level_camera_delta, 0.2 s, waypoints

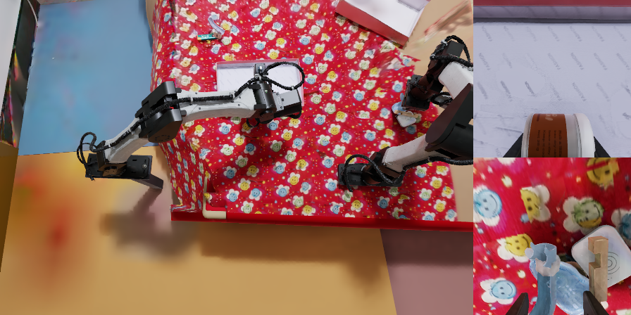R 565 871 388, 17 98 7, -28 12 -95, 45. L 60 848 394, -5 79 61, 100 2 5, 43. Camera 917, -1 98 22, 100 1 0

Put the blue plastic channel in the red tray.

R503502509500499501499 L500515498499500503457
